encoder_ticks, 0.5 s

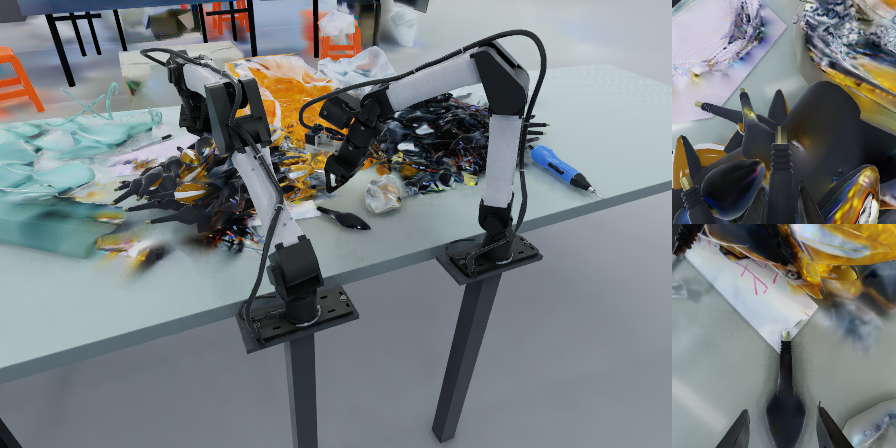R joints 44 97 69 -39 1 5, 283 41 98, 30 27 -92, 63 -78 -3, 42. L joints 10 135 132 -58 15 26, 573 283 146, 52 -17 -84, -34 -94 -2, 20. Camera -594 414 678, 74 -32 -59, -39 -92 1
2549,3146,2830,1605,2061,2108,42,2159,3589,3554,1393,2221,2344,20

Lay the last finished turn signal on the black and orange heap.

2556,3165,2830,1616,2080,2115,42,2159,3580,3507,1431,2222,2345,0
